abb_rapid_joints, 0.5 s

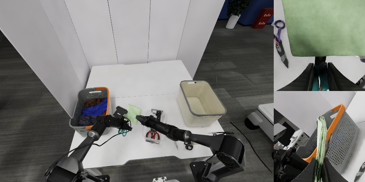R joints 47 91 -45 -14 -35 61, 307 48 273, 58 80 -12, 47 -45 -76, 6. L joints -23 78 -59 -20 48 23, 294 134 225, 36 -39 -85, -61 -79 10, 18. Camera -94 70 936, 69 -3 -73, -7 -100 -3
T_ROB_R: MoveAbsJ [46.7,91.5,-45.3,-14.5,-34.9,60.5], vmax, fine, tool0;
T_ROB_R: g_MoveTo 6.5;
T_ROB_L: MoveAbsJ [-23.4,77.9,-58.7,-19.6,47.5,23.5], vmax, fine, tool0;
T_ROB_L: g_MoveTo 18.4;

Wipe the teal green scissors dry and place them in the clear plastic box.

T_ROB_R: MoveAbsJ [38.2,91.7,-48.7,-30.3,-33.1,73.0], vmax, fine, tool0;
T_ROB_R: g_MoveTo 0.0;
T_ROB_L: MoveAbsJ [-23.4,77.6,-58.6,-19.6,47.8,23.4], vmax, fine, tool0;
T_ROB_L: g_MoveTo 0.0;
